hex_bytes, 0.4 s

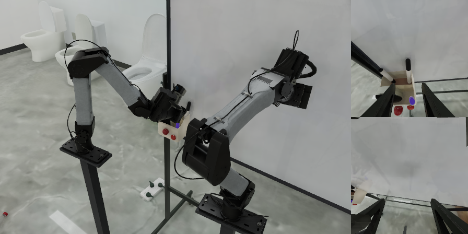R 353 428 772, 44 51 74, 87 -3 -50, 92. L 23 636 1016, 52 35 78, 78 16 -60, 53. Camera 1695, 0 56 83, 100 -1 0

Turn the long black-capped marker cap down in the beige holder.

8008008008008008000007FE7FE7FE8008008006FC
